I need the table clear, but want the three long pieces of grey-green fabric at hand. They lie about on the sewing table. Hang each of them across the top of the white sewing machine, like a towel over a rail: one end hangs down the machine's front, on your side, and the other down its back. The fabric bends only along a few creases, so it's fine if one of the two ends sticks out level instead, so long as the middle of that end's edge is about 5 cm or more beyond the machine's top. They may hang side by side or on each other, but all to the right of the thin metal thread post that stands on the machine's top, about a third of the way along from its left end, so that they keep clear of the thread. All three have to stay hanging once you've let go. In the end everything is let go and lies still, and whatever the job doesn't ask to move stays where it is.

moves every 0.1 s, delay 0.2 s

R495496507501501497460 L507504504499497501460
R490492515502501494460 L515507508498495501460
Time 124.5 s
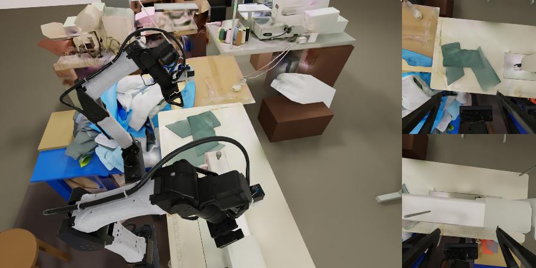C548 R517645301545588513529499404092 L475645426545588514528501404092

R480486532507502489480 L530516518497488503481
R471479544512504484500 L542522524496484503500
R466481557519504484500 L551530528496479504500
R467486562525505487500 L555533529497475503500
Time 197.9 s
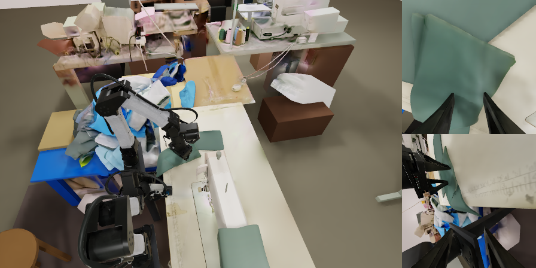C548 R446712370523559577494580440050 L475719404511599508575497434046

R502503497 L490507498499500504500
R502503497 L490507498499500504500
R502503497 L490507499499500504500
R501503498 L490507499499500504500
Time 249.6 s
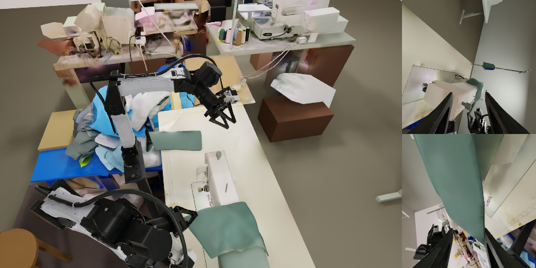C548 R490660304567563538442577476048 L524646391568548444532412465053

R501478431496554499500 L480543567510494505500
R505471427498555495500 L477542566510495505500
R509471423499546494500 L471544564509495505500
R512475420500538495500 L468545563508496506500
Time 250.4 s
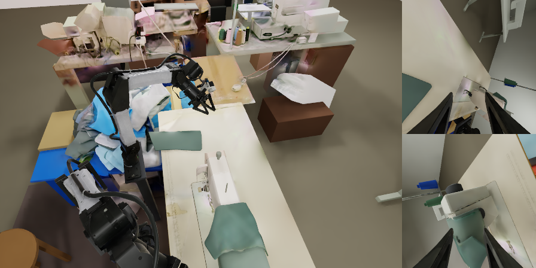C548 R493653257569564467444576532048 L505670433569564466549424458053

R494481468493501495500 L444543541503498506500
R495481477493500495500 L442542536502498505500
R499482489493497496500 L437542529500498504500
R501483496494497497500 L435541524499498503500
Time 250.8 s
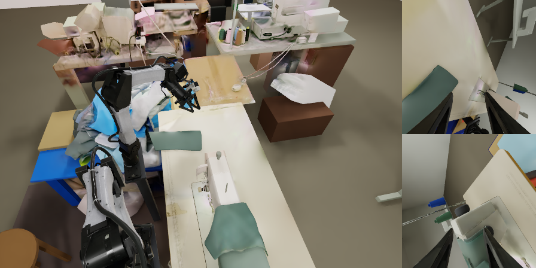C548 R491652244567563460449578536048 L489681446567569472557428460053

R502483499494497497500 L433539515498498502500
R501484499495498498500 L432538508497498500500
R501485499495498498500 L431536497495498498500
R500485499495498498500 L431535490494498496500
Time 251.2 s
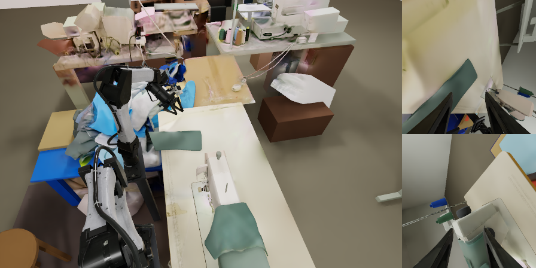C548 R491651242568561460450579535048 L463694455566571476563430467053

R500490499496499499500 L436532480494497492500
R500494500 L440529473495496489500
R500497500 L453522467496496486500
R500498500 L464516466497496485500
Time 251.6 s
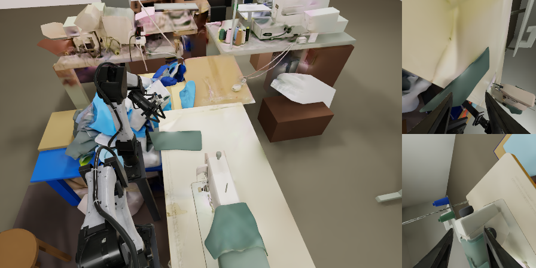C548 R491648242569559459450581532048 L440705449572565476562424481053

L477509471499498486500
L485506477500498487500
L493503487501500491500
L497501493500500494500
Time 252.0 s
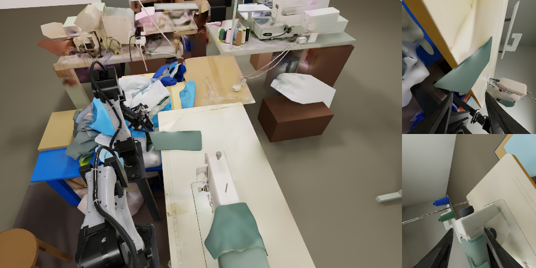C548 R491648242570559459450581531048 L430709439581554479553416488053

L500500497500500497500
L500500498498499497500
L500499498497499498500
L500499499497498498500
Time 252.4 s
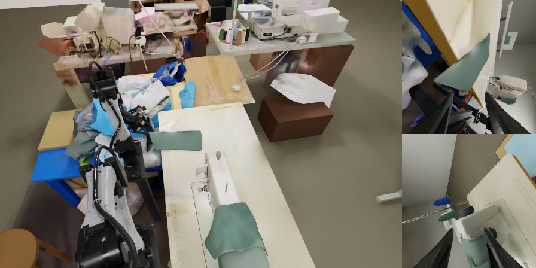C548 R491648242570559459450581531048 L429709438583552479550415485053

L500500499498498498500
hold
hold
hold
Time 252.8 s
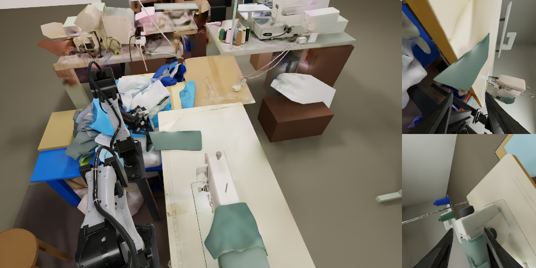C548 R491648242570559459450581531048 L429709437583551479549414487053

hold
hold
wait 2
L500508500499500497500
L499517499498500494500
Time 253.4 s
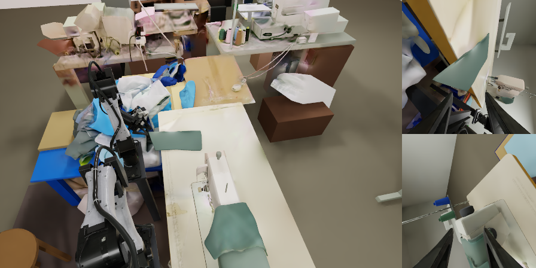C548 R491648242570558459450581531048 L429709437584550479549414487053

L499526498498500491500
L500531498500501490500
L508524497502501492500
L515517497504501495500
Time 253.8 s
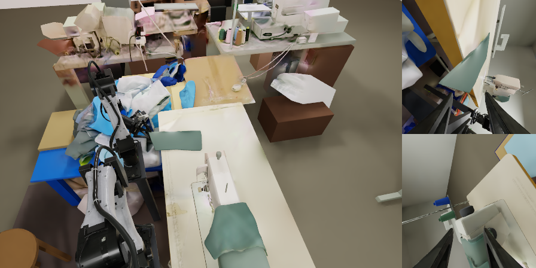C548 R491648242570558459450581531048 L429715436588542477542409493053

L521508498504501498500
L525505497
L524503497
L521502498
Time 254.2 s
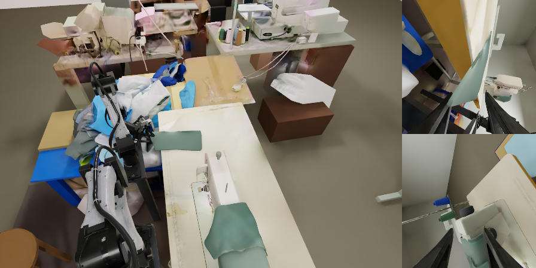C548 R491648242570558459450581531048 L434721434590537477536407491053

L513497502500498501460
L507493504501498501460
L502490506502499502468
L500491505503501503486
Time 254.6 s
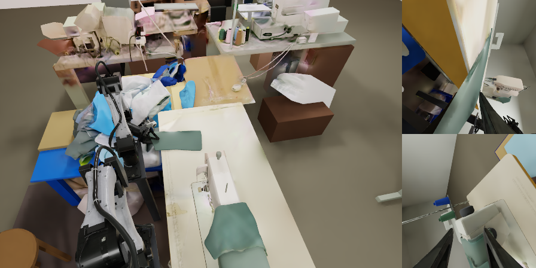C548 R491648242570558459450581531048 L440721432591535477535406494024

L498495505505503504500
L497496503505504505500
L497496503505504505500
L498495502504504504500
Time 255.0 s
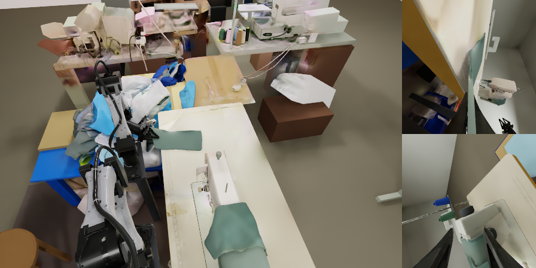C548 R491648242570558459450581531048 L441717433592534480533406496003

L501488501503504503499
L503481501502503502499
L508472504503503504498
L513467508503502505499
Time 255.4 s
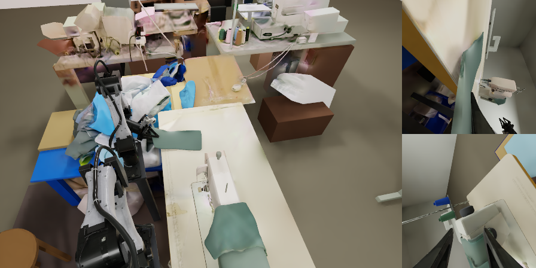C548 R491648242570558459450581531048 L441714432592534479534406495003

L521463512504500508498
L526461516503497510498
L531455514502494509498
L534450512500492507498
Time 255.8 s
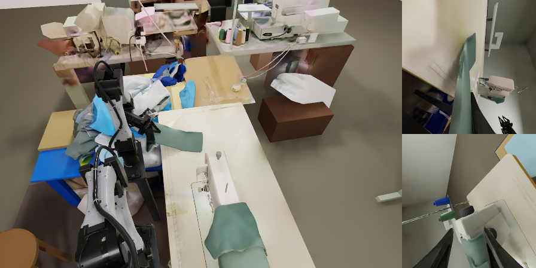C548 R491648242570558458450581531048 L447703432588541476540409489003

L535445503497492502498
L534441496496492499498
L530444489495493496498
L526445486495494495498
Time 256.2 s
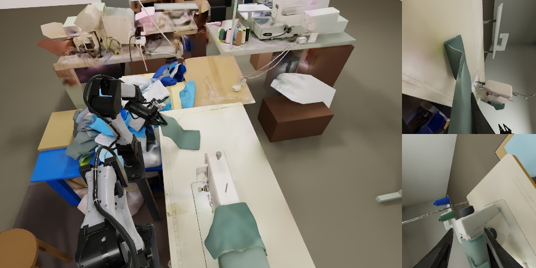C548 R491648242570558458450581531048 L456690432586547480545412487003

L520455488494495494498
L515462491495497495498
L510473496497498496498
L507479500500499497498
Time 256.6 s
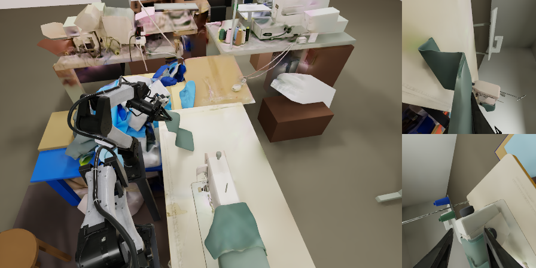C548 R491648242570558458450581531048 L463678427588544482543410492003

L505483502502499497498
L505484503504500497498
L505484504505501497498
L505485503506501497498
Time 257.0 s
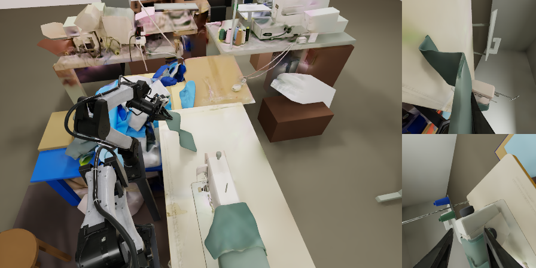C548 R491648242570558458450581531048 L464676425588543481543410499003

L503487503505501497498
L502492501503500498498
L501496501
hold
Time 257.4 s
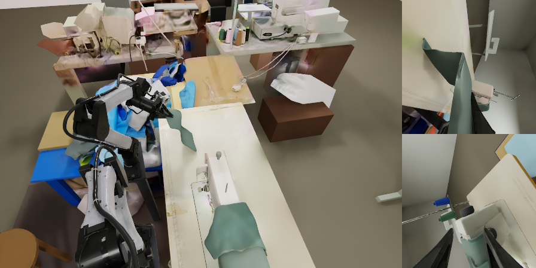C548 R491648242570558458450581531048 L465672426589541482541409494003

hold
hold
R503497492 L508500500501502504498
R507494484501499500500 L515499500502504509498
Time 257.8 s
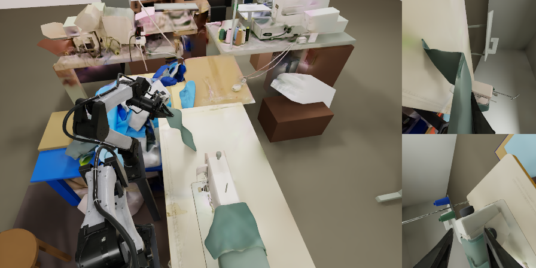C548 R491648242570558458450581531048 L465672426590541483541409494003

R514491467 L533493500504503515498
R519492454503500500500 L546491501505500520498
R522497445504500501500 L554482498503492517498
R524501442504500501500 L556478498501485514498
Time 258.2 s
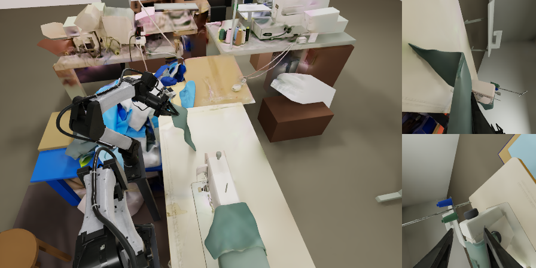C548 R495644233570558458451581530048 L477666424585548476543413478003

R524503442503500501500 L554471493498480507498
R524507442 L552466491496478502498
R523515442503500501500 L547462486493478497498
R523519442503500501500 L545458484491478494498
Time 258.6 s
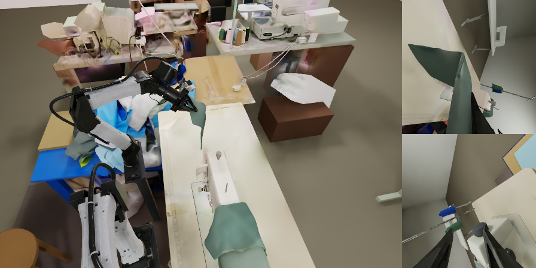C548 R503644212569560460450580533048 L497653415584550480545414476003

R523525443504500501500 L543457479490480492498
R523528443503500501500 L543457476490482491498
R522534446503500501500 L543460473490483490498
R521537448504500501500 L544463471491484490498
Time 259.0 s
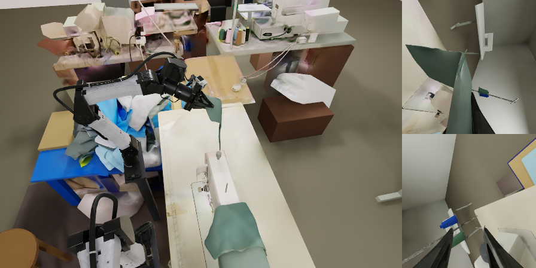C548 R510650195569561461449579534048 L510637403590539483537408485003

R518537456504500501500 L544469466493485491498
R516536461503500501500 L544473462494486492498
R512529472 L543480458497486493498
R509523479 L542485455499486493498
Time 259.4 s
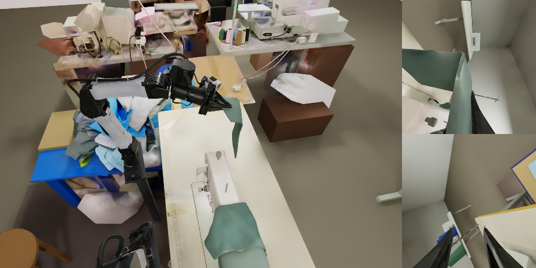C548 R517661178568563463449578536048 L525623385595525482524403494003

R505515488 L537491451500486493498
R502510493 L532495449500487493498
R501508496 L524499446500487494498
R501508497 L519501444500487495498
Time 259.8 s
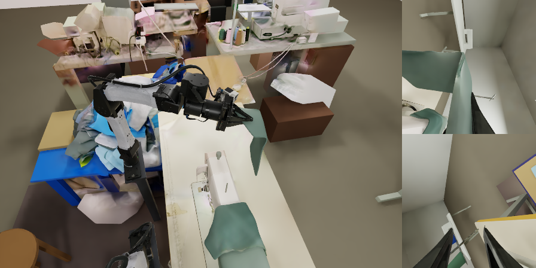C548 R519666172568563463448577537048 L538616358597514483514401498003

R502509497 L511506444500487496498
R502509497 L505511445499487496498
R501508498 L499516450500487498498
R500506499 L495519452500488499498
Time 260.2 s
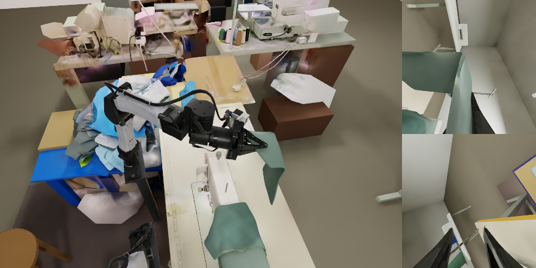C548 R520667171568563463448577537048 L541616331598507484507400500003

L491521455500488500498
L488523455500489500498
L479523466501489501498
L473523476501489502498
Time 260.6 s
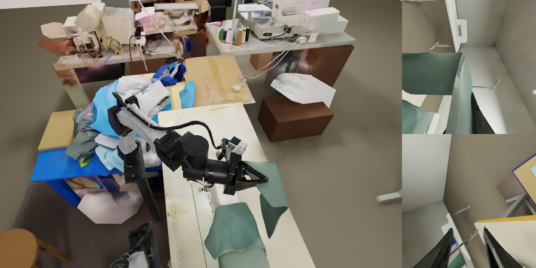C548 R520668171568564463448577538048 L537620312599506485507400500003

L465519491501489502498
L460521500501490503498
L457527506502490505498
L455521511500490504498
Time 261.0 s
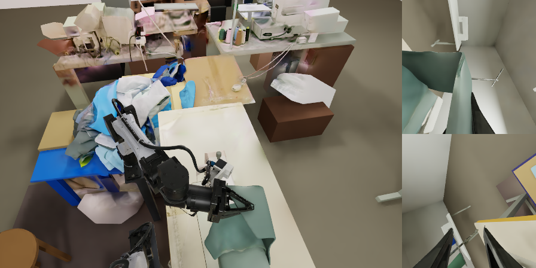C548 R520668171568564463448577538048 L526626298599508486508400501003

L461518515499490503498
L467521516499491503498
L475527517500491503498
L478531517501491503498
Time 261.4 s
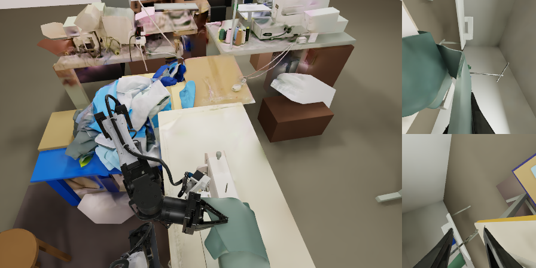C548 R520668171568564463448577537048 L511633295598512486513401501003

L481533516502492502498
L482533516501492502498
L485529516501492501498
L487524516501492501498
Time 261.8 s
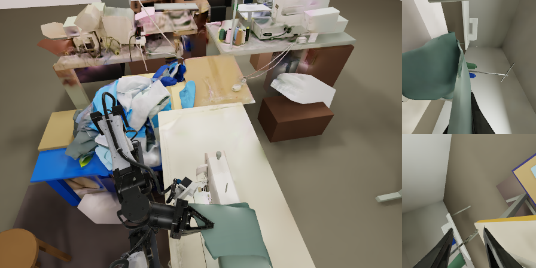C548 R520668171568564463448577537048 L504642295598517487517401501003

L492514516501493500498
L496507516501493499498
L498503516502493499498
L498502516502493499498
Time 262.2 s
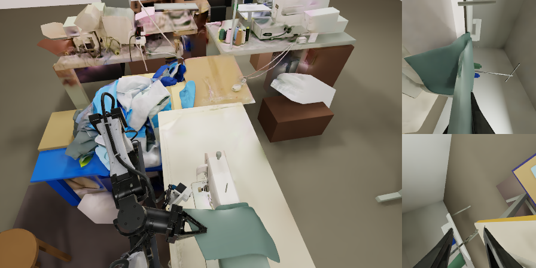C548 R520668171568564463448577537048 L500649294597519488519402502003

L498502516502494499498
L498502516503494499498
L498502513503495499498
L499502509502496499498
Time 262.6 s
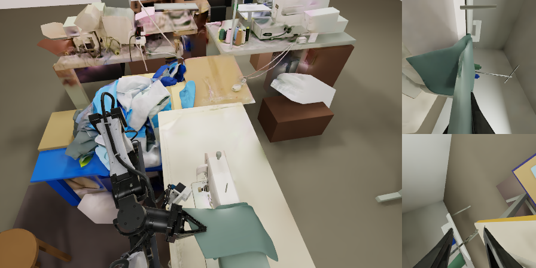C548 R520668171568564463448577537048 L500649296598519490519402503003

L500503505
L500503502
hold
hold
